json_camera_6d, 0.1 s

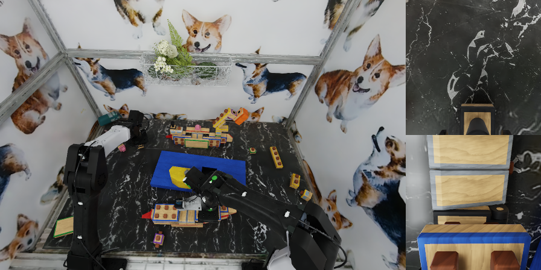R 10 289 684, -12 64 76, -2 -77 64, 63. L -343 35 961, -20 23 95, 93 -27 26, 39. Camera 803, 2 -65 -76
{"right": {"position": [0.010, 0.289, 0.684], "rotation": [-0.993, -0.063, -0.102, -0.017, -0.768, 0.641], "gripper": 0.063}, "left": {"position": [-0.343, 0.035, 0.961], "rotation": [-0.312, -0.937, 0.156, 0.928, -0.265, 0.262], "gripper": 0.039}}

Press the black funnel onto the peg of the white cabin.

{"right": {"position": [0.012, 0.295, 0.688], "rotation": [-0.993, -0.076, -0.088, 0.002, -0.763, 0.646], "gripper": 0.022}, "left": {"position": [-0.343, 0.033, 0.964], "rotation": [-0.309, -0.939, 0.152, 0.931, -0.265, 0.253], "gripper": 0.039}}
